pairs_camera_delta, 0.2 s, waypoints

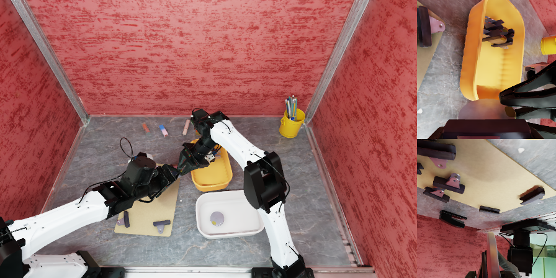R -94 110 844, -62 70 35, 55 71 -44, 18. L -129 133 824, 48 -8 87, 65 -63 -42, 59. Camera 888, 0 -63 -77

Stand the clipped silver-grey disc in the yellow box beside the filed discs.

R: position x=+0 y=-1 z=-2 rotation rx=+0.3 ry=-0.3 rz=-0.1 grip=-1 | L: position x=+0 y=+0 z=+0 grip=-42
